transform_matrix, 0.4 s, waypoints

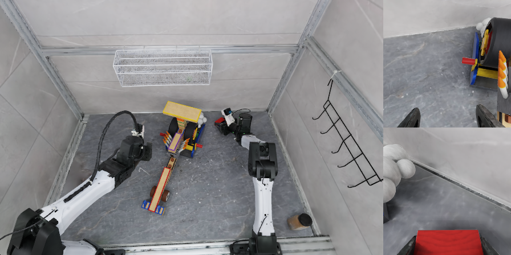R 657 -250 23, 75 56 -36, 60 -80 -1, 58. L 404 142 194, 82 -11 -56, -13 -99 -1, 58. Camera -67 -30 912, 61 -4 -79, -5 -100 2
right matrix: 0.298 0.596 0.746 0.657 0.208 -0.803 0.558 -0.250 0.932 -0.011 -0.363 0.023; gripper: 0.058
left matrix: 0.551 -0.134 0.824 0.404 -0.081 -0.991 -0.108 0.142 0.831 -0.007 -0.557 0.194; gripper: 0.058

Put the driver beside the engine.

right matrix: 0.242 0.657 0.714 0.586 0.265 -0.752 0.603 -0.266 0.933 0.043 -0.356 0.103; gripper: 0.052
left matrix: 0.548 -0.136 0.825 0.404 -0.083 -0.991 -0.109 0.142 0.832 -0.009 -0.555 0.194; gripper: 0.059
